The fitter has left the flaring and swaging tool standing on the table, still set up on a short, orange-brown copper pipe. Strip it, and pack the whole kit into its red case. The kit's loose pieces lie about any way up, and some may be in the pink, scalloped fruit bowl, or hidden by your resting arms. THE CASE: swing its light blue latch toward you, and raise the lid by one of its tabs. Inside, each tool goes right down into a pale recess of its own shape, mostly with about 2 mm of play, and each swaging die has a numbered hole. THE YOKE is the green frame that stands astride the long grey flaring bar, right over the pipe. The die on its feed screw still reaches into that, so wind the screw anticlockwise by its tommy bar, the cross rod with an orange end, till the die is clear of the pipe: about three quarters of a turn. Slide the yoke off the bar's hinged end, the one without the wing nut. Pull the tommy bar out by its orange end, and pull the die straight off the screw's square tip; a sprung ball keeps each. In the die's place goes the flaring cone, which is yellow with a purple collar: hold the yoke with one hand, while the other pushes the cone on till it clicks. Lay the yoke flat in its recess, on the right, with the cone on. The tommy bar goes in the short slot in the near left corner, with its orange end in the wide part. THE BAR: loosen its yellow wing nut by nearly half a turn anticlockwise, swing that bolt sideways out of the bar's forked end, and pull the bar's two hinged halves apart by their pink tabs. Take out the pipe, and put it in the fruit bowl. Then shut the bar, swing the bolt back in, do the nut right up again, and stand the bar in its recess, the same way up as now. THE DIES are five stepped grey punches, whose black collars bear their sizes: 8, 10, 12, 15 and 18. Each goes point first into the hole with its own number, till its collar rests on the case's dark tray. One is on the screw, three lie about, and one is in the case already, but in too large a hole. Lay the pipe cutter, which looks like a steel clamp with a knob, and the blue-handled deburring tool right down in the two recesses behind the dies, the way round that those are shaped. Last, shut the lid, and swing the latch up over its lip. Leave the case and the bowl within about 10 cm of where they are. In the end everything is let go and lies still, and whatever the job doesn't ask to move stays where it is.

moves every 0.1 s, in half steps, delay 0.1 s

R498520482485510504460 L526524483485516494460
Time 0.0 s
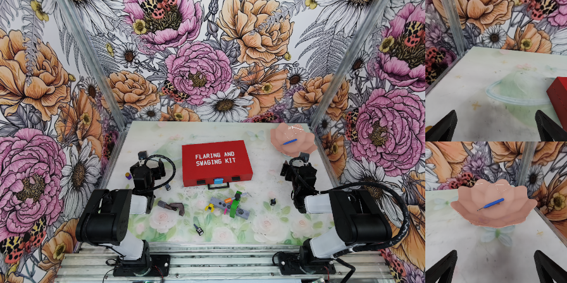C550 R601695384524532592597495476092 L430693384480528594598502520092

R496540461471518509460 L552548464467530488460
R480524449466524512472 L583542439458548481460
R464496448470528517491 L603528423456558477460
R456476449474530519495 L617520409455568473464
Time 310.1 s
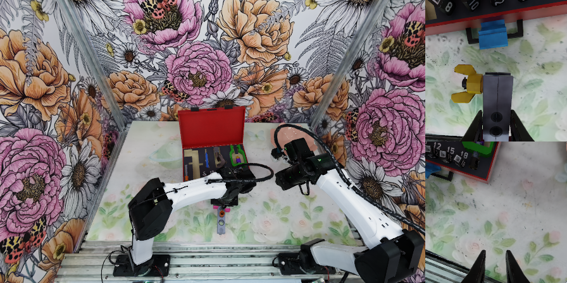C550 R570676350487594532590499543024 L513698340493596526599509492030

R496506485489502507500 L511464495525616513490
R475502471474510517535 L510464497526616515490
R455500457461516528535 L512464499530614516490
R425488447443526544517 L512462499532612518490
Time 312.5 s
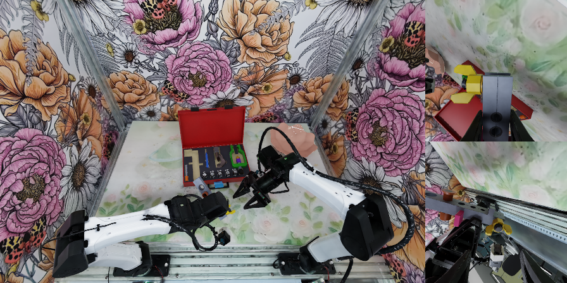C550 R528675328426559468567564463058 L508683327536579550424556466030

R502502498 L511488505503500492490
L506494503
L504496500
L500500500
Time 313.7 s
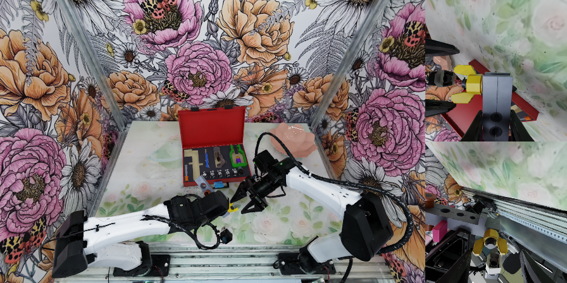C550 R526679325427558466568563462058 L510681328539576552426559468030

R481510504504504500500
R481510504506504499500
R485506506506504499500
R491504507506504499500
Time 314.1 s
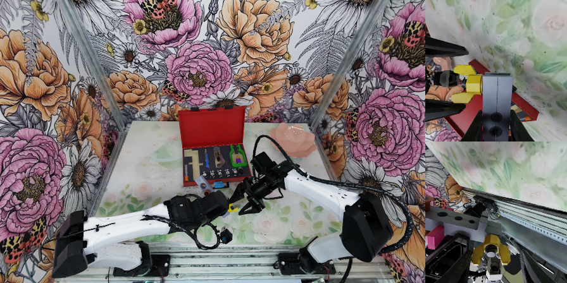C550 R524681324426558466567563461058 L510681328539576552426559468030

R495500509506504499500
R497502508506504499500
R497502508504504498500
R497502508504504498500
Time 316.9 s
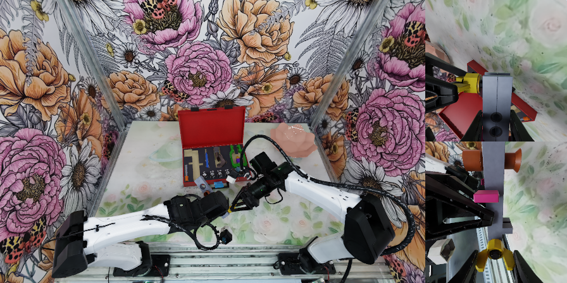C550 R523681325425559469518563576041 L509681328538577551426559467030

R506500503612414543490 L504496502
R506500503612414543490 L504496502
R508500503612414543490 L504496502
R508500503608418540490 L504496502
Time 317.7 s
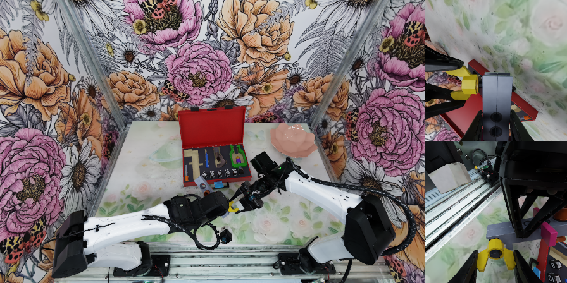C550 R523680326425558470442463573041 L509681328538577551426559467030

R501498512530488516490 L504496502496484479490
R503500508519502514490 L500498502491474469490
R503502506512508515490 L496502500488466460490
R503500506508512515490 L494502497485460456490
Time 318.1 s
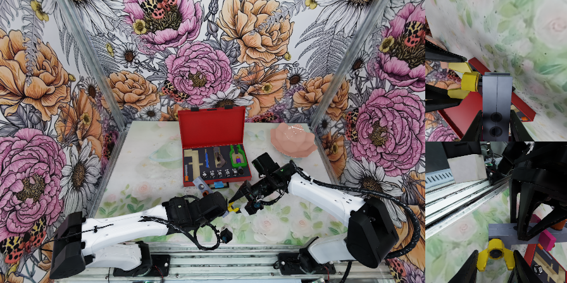C550 R524680326422557473440448561041 L509681328540575553432563463030

R501500506504516515490 L492504497485458454490
R501502506502518514490 L492504497485456454490
R501502508500518516490 L494506497485456454490
R501500508500518516490 L494506497483454454490
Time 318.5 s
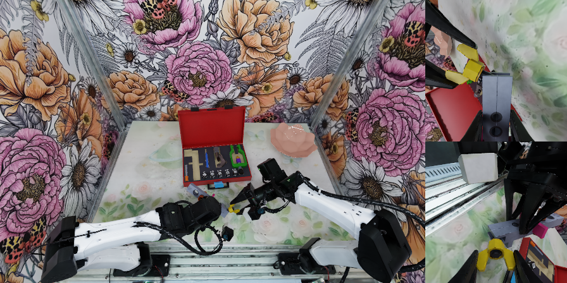C550 R524681324417552480448440561041 L507683327544570556452571449030

R501500510500518516490 L494506497483454452490
R501500506498518514490 L494508495485456454490
R502502502498518514490 L495510493485458456490
R502504500497514512490 L497510494488466464490
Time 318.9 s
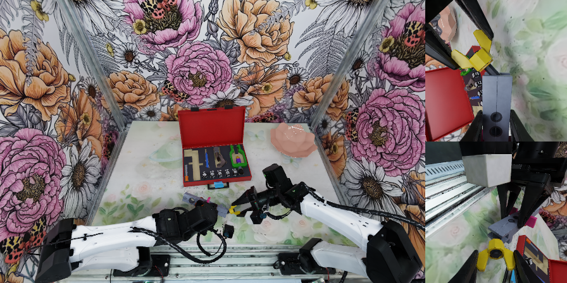C550 R525682323412546486456435563041 L506685326546565560477574437030

R502506502495514507490 L496508496489472471490
R501502508495510506490 L496504500492480479490
R499502508496508502490 L498502502496486485490
R499502508496506502490 L498500502499490490490
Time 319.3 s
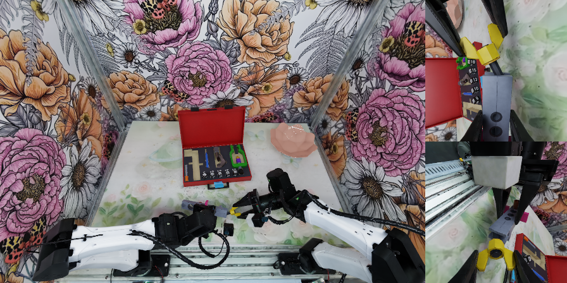C550 R526682323410542490462433564041 L505686325547563562492573432030

R501504506494506499490 L498502500499492494490
R501504506494506499490 L500502500499494494490
R501504506494506499490 L500502500499496494490
R501504506496504500490
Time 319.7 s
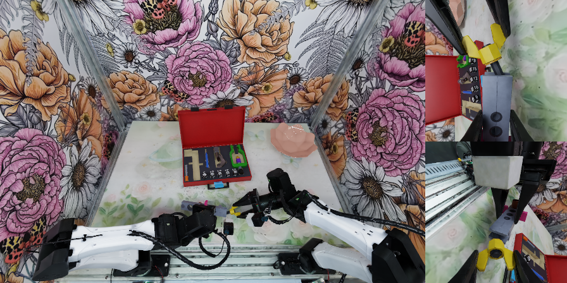C550 R526682323410542491463433565041 L505686325546562563495573431030

R502502504
hold
hold
hold
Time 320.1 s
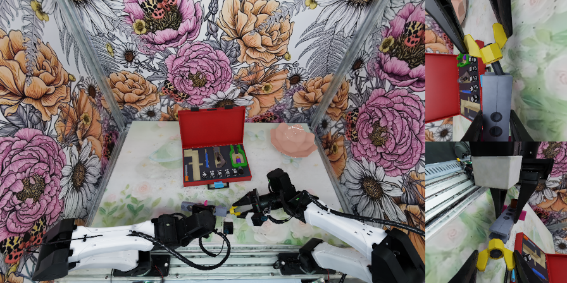C550 R526682323409541491464434566041 L505686325547562563498572431030

R500502500498500500528
R500502500498500500528
R500502500498500500525
L496506500
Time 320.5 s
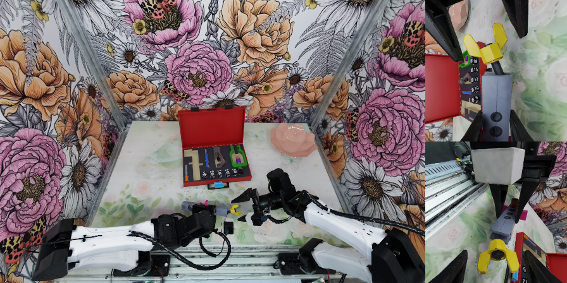C550 R526682323409542491464435566068 L506685325548560564499573432030

L494510499499500506490
L494510499499500506490
L494510499499500506490
R503504492498496498500 L494510499499500506490
R506508485494494497500 L494510499499500506490
R524504483493494495500 L494508499499500506490
R540498482491496495500 L496508500
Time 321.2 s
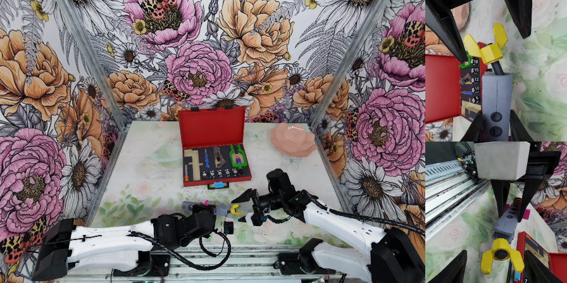C550 R526684323410543491463436568068 L506685325548560564499573431030

R562480507489512495500 L497514492495504506490
R571458526491524495500 L498520484491506507490
R570454536481546490500 L502532482473510511490
R565468530467562486500 L508544479456512517490
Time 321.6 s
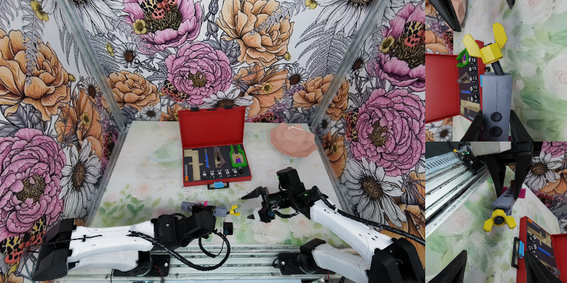C550 R537683328412547500470442576068 L505687324547563562496572430030

R564486525454576481500 L518550486435510521490
R565496534446586478500 L529540493423508519490
R568500540442592477500 L535534494418508517490
R569496544444596478500 L536536488418510517490
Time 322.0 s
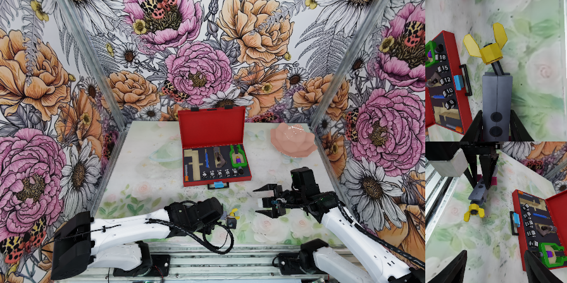C550 R546680332420556521496459591068 L506696326537583541488548413030

R572494542446598478500 L537542490424510514490
R574492541448600476500 L540546499432510510490
R574492539448600476500 L525560491447508506490
R574494537448598476500 L510570479459506505490
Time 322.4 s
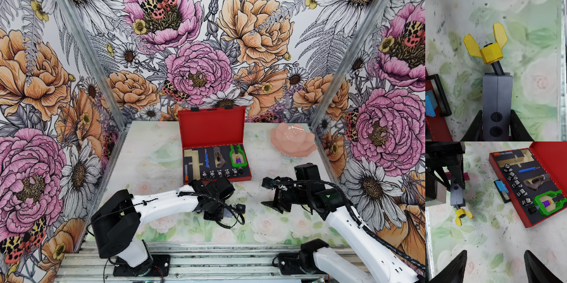C550 R555679339441572537536482591068 L513704331528595513485518403030

R575494533450598476500 L498556468470506503490
R575494531451596474500 L496542467476504501490
R566484536456590477500 L495524473482502500490
R557476547462584480500 L497512477484502498490
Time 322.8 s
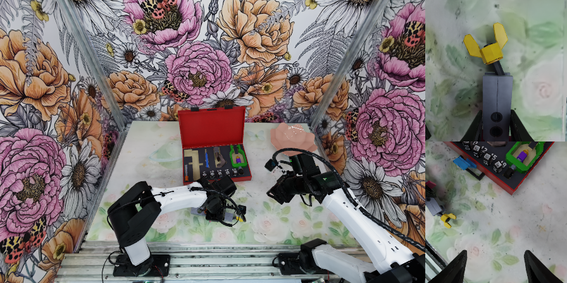C550 R564679345469588536573497568068 L513712330525597503483508402030

R541482531478558485500 L496508479484502498490
R527488509489536491500 L495508477484502498490
R519490492496518496500 L493508477484500500490
R513486493500508496500 L493508477484500500490
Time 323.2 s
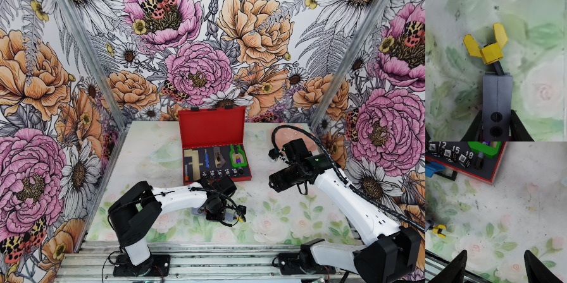C550 R568678350484594530589500546068 L514712330526596503483508402030

R508484497 L492508479486500500490
R506484499 L492506483488500503490
R504482502 L493506487492500503490
R502484502 L495504489494500501490
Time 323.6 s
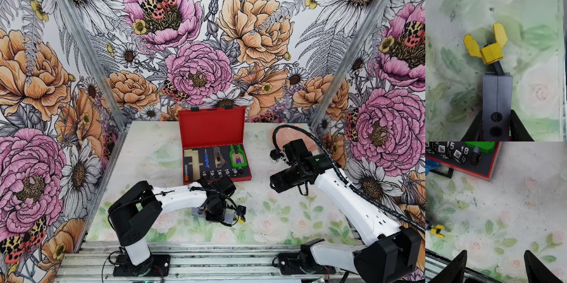C550 R570678350486595529590500543068 L514713329527596500483505402030

R500490502 L495504489494500501490
L497504492494500501490
L497504492494500501490
L497504492
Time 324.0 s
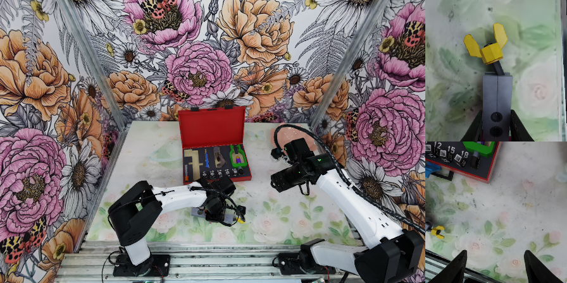C550 R570676350486594531590499543068 L513713328527596498482503402030

hold
hold
L500502498500498502522
L500502498500498502522
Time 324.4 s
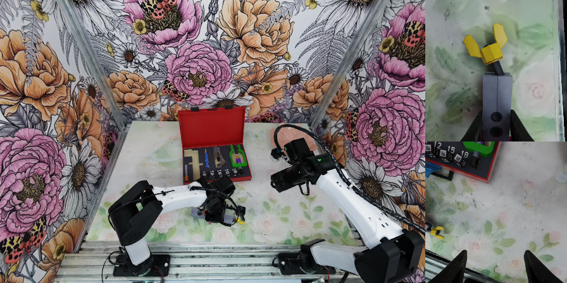C550 R570676350486594531590499543068 L513713328527596497482502402031

L500502500500498502519
L501498508
L503496510506500499500
L503496510506502499500
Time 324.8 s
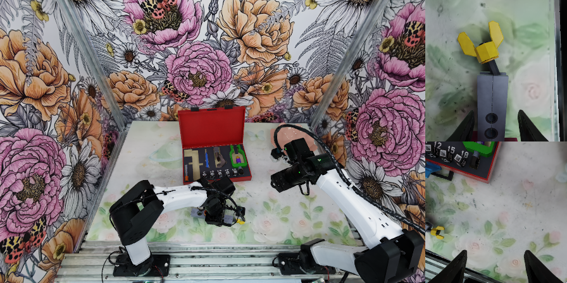C550 R570676350486594531590499543068 L513714327526596494484499401050

L503496510506502499500
L501496510506502499500
L501496508506500499500
L501496506
L502496504
L502496502
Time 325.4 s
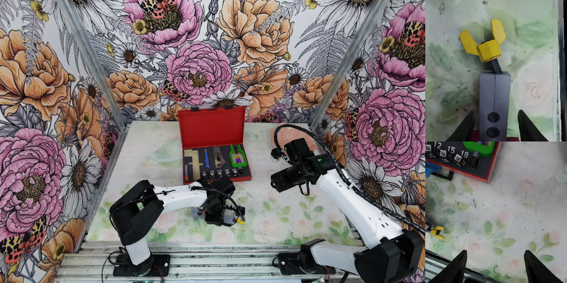C550 R570676350486594531590499543068 L512714327526597496484500401050

hold
hold
hold
hold
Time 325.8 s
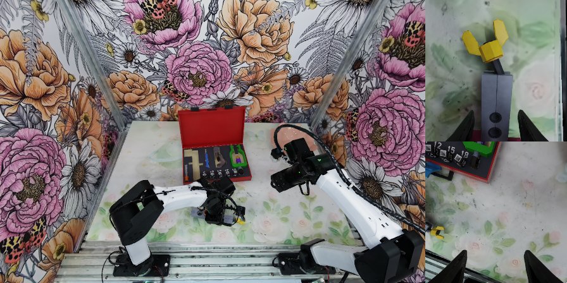C550 R570676350486594531590499543068 L513714328526597497484501401050

L481488494499504510500
L459480485498506520500
L460458495505518529500
L469438509512530536500
L479454512514536538460
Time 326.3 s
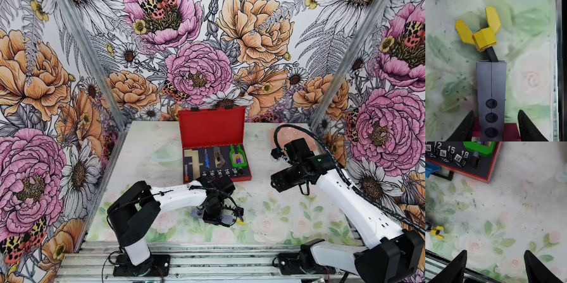C550 R570676350486594531590499543068 L509710328519598498479502402050

L473486505510536539460
L465518492500526536477
L465526490497514530500
L479516494496508520500
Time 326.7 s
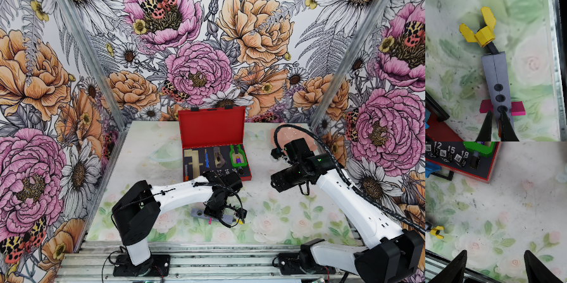C550 R570676350486594531590499543068 L509705330507600503464505407008

L488508497497504512500
L494508497497502510500
L496508496495502507500
L496508496497500506500
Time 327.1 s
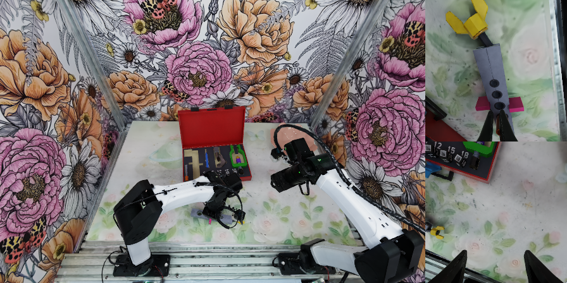C550 R570676350486594531590499543068 L507706330503600503462503408007

L496504496
hold
hold
hold
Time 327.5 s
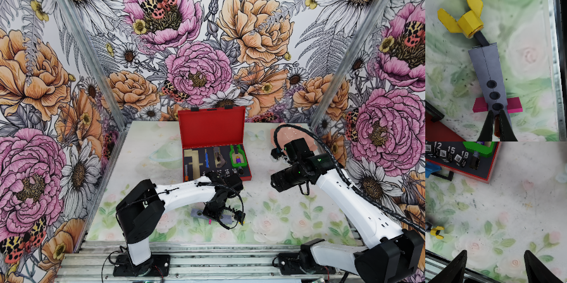C550 R570676350486594531590499543068 L506706329501600502461502408007

hold
L498508502
L494512503
L492518503498498500500
L492518503
L490520501
L488522501
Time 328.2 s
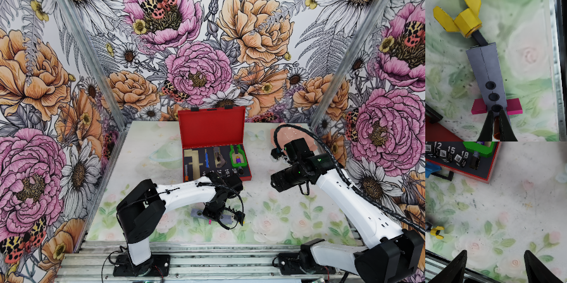C550 R570676350486594531590499543068 L506707329500600501461501408006

L486524502498498500500
L488522503
L492516503
L496512502
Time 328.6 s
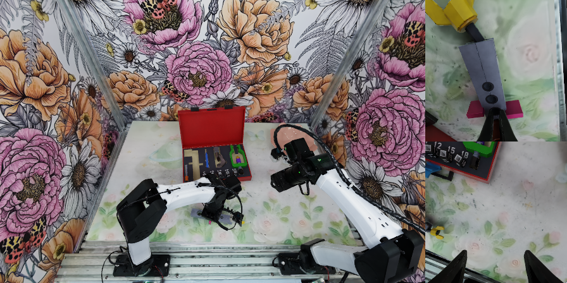C550 R570676350486594531590499543068 L505709329499600501462501408006

L496510502
L494510501
L494510501500498500540
L494508501500498500540
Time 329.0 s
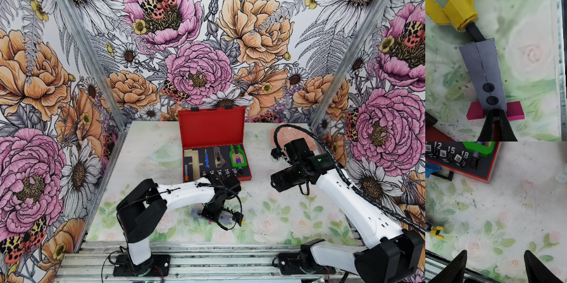C550 R570676350486594531590499543068 L505710329500600501462501407016

L498504500500500500524
L494502495
L496500496
L496500496
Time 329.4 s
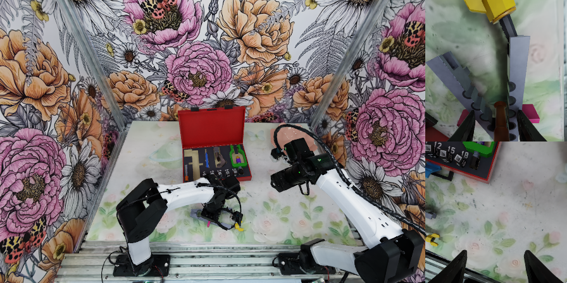C550 R570676350486594531590499543068 L505711330501600502462502407048

L496500496
L496500496
L496500496
L496500496
L496500496
L496500496
L498500496
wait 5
L494498497498498502494
L491498495496498504494
R498498502 L493482495498496504500
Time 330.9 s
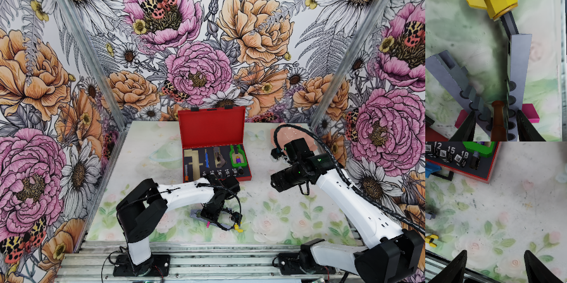C550 R570676350486594531590499543068 L504711329499600500462500407045

R496498504502498502500 L498464496498494500500
R468502498504480504472 L490436513503472492500
R439508491505462507472 L482410530510452481500
R394520476505434507486 L457402545515426474500
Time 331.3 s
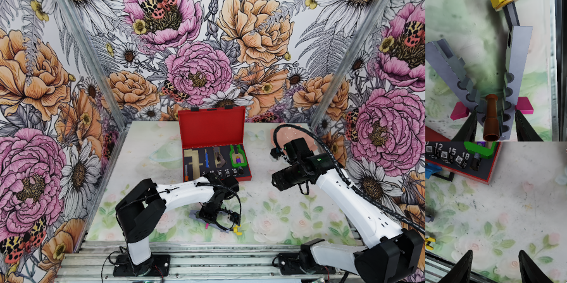C550 R568676350485593532589498546048 L500708328496600498468496405043

R364534460503414508500 L438406553518410470500
R349548451499404506500 L422422550515400472500
R347550448499400506500 L416438545513396475500
R349548447501398508500 L420440547513396473500
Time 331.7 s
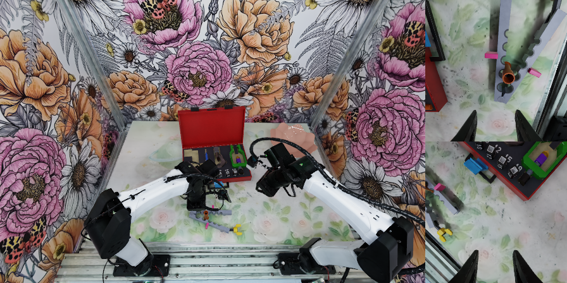C550 R548680345471593524561498579041 L488694335508600506512505401043

R351544445501398508500 L422438551515396472500
R351538445501398510500 L419434553517394472500
R349530447503396512500 L419434555517394472500
R346526454504402515500 L419434555519398472500
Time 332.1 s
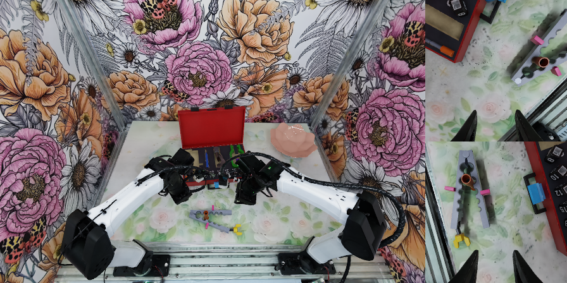C550 R525689338463593505514500599041 L472686341512598517562506422043

R346526458506406517500 L419430559521404474500
R383538463503430512500 L450442549520434480500
R424550463497450506500 L482454538518462486500
R469538468496472504500 L503466530517484490500
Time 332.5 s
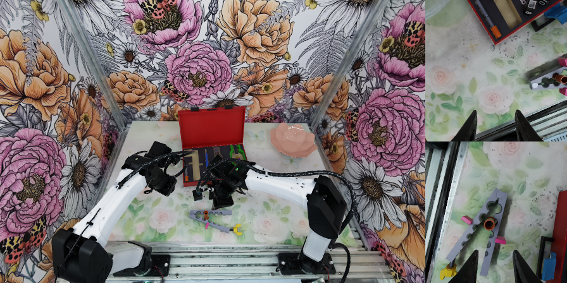C550 R503695333460591491472497596041 L459680345510596525590502456043

R486518478494484503500 L507470527517492494500
R492502485496492504500 L507470527517494494500
R496500483494494503500 L505470529517496496500
R498500484494494501500 L505472527517498496500
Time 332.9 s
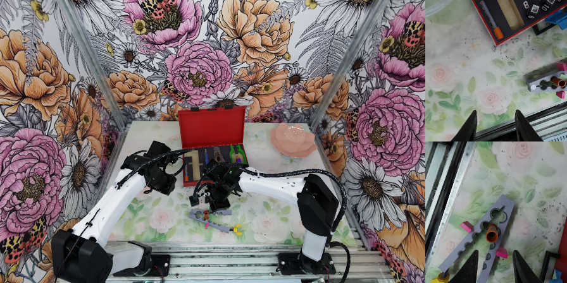C550 R500698332461591488465497593041 L459680345511596525592500460043

R498502484494496501500 L503478523514498498500
R500502486494496501500 L502488514508500499500
R499502488 L499496508
R501504492 L500500504
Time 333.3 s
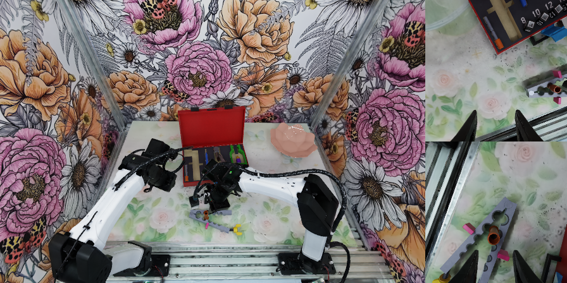C550 R500698331460591486463497593041 L460676348512594531592501461043

R503504494
R504504496
R504504498
R504504498
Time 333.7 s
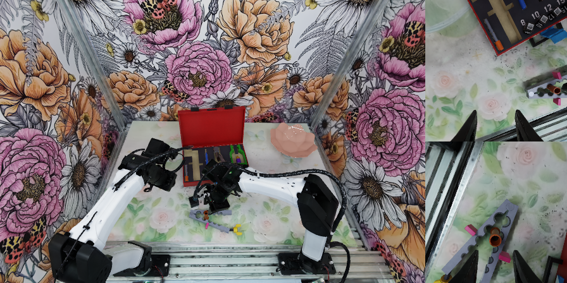C550 R499698330459590485462498593041 L460676348513594532592501461043

R504504498
R504504498
R504504500
R502504500
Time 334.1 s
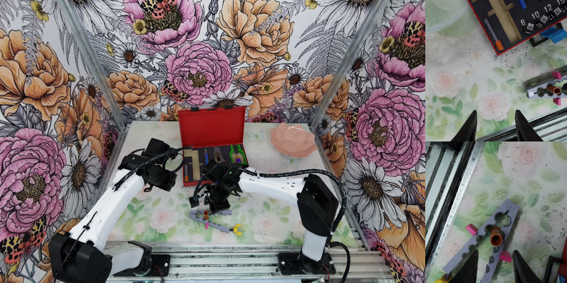C550 R500698330460590485462499593041 L460676348512594532592501461043

R502504500
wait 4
R498518498
R494530497
R490536499
R484532502
R483522504
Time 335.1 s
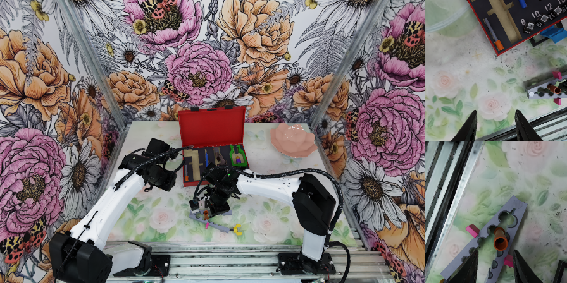C550 R500703329462591483462501592041 L460676348512594532592501461043

R483516504503502506500
R485508506504502504500
R485510506
R487512505
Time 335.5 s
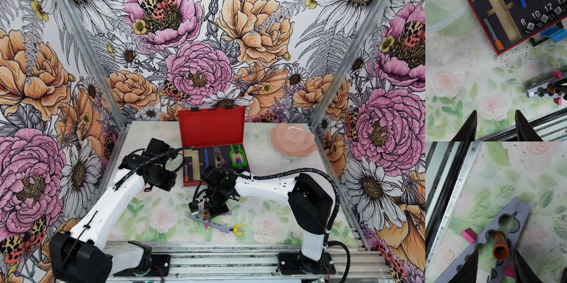C550 R499706329462591483461500592041 L460676348512594532592501461043

R487514505
R489512505
R489506505
R491502505
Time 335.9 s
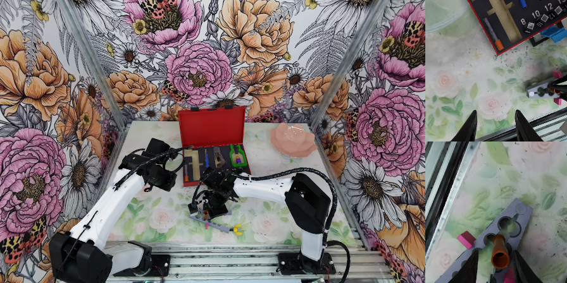C550 R499708329461591483461500592041 L460676348512594532592501461043

R491500505
R493500505
R493500505
R496500504
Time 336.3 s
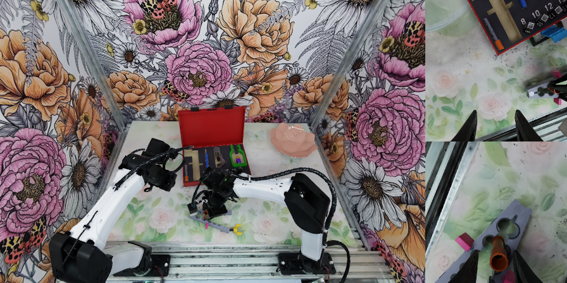C550 R498708329461590484461499592041 L460676348512594532592501461043

hold
hold
R502500502500502500460
R502502502500502500460
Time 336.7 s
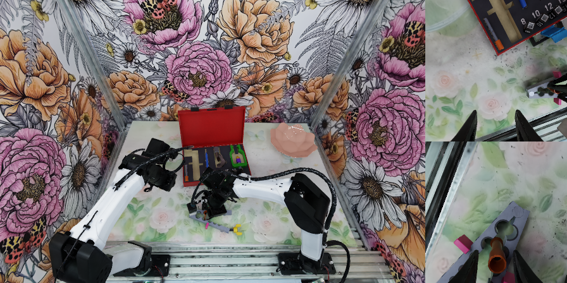C550 R497708329460590484462499592029 L460676348512594532592501461043

R502500502500500500483
R502500502500500500483
R502500502500500500483
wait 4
R502500496
R503498490498500496490
R506484487
R506472485497500494490
R506450485496500496490
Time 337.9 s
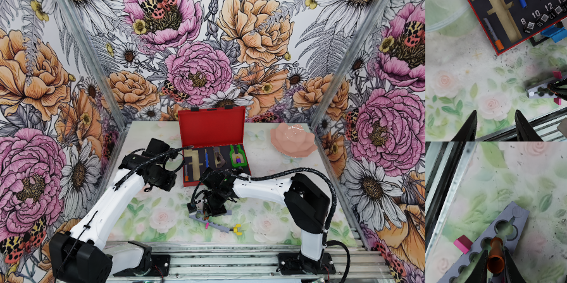C550 R497708329460590484462499593019 L460676348512594532592501461043

R504428486
R502406498500504500490 L504498500502504498500
R506390505502506502490 L510498503502508496500
R535372528502522502490 L521502492505530491540
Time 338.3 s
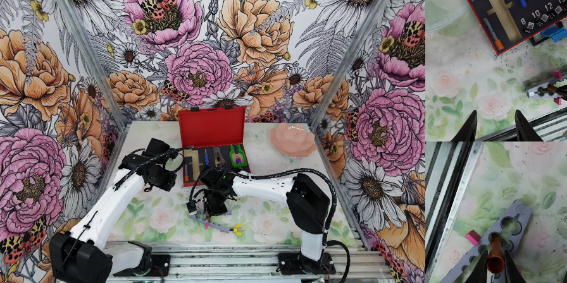C550 R498703328464592482463504593019 L460676348512594532592501461043

R565364550502534502490 L532508484508548487540
R586362574504546504490 L544520463510574483530
R595364585505552507490 L550524449514592479511
R599386590505556507490 L552526446519604476506
